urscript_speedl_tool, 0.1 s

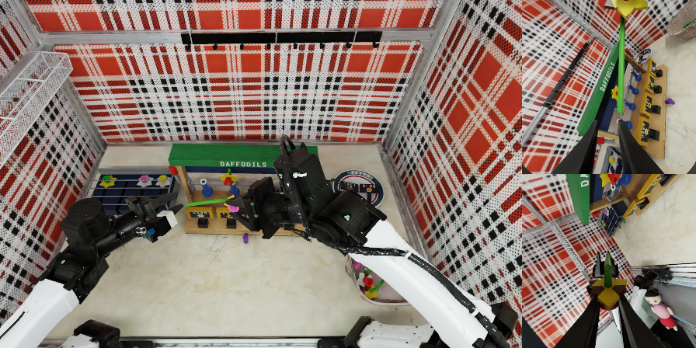R -60 516 341, -81 49 32, 27 80 -54, 24. L -207 582 402, 73 14 67, 31 81 -50, 29. Camera 877, -1 77 64, 100 1 0

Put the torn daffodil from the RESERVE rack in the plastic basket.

speedl(in_tool([0.158, 0.018, -0.026, 0.04, 0.77, 0.02]), a=5) # right
rq_move(255) # right
speedl(in_tool([-0.154, -0.004, 0.060, -0.03, -0.58, -1.04]), a=5) # left
rq_move(173) # left
